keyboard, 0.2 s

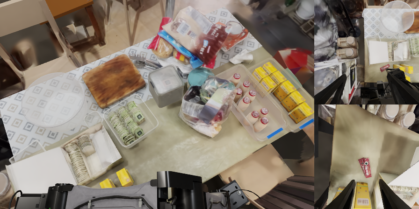R -237 736 12, -18 98 -2, -71 -12 70, 55. L -402 522 11, -23 88 41, 87 1 49, 92. Camera 828, 0 90 44, 100 0 0

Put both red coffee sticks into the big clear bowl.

R> a2 f12 s1 q1 l1
